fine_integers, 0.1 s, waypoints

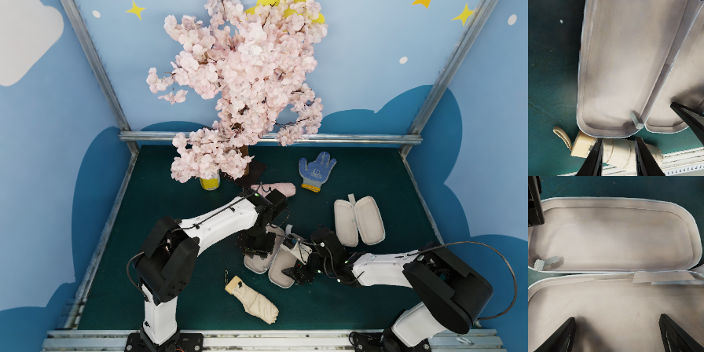R 238 -47 18, 32 63 -71, 88 -47 -1, 79. L 232 59 76, -10 -5 -99, -23 -97 7, 28. Camera -122 67 891, 63 -3 -78, -1 -100 3
23792,-4671,1796,-22117,-13213,-9086,7859,23200,5893,7607,30538,-3545,-1396,2792

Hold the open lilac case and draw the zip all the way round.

22234,-6274,-278,-22687,-13312,-8210,7955,21810,4778,6978,30570,285,-3020,2894
